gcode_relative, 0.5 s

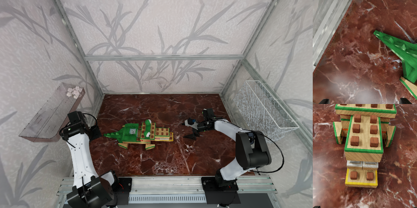R 292 -128 120, 7 87 -49, 100 -3 7, 88. L 214 427 207, 35 20 -91, 49 -87 -1, 65. Camera -116 56 886, 64 0 -77, -1 -100 -1

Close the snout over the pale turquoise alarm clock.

T1 G91 G1 X0.2 Y0.6 Z4.9 A0.5 B0.0 C-0.1 S88.1
T2 G91 G1 X0.0 Y0.0 Z0.0 A0.0 B0.0 C0.0 S66.4
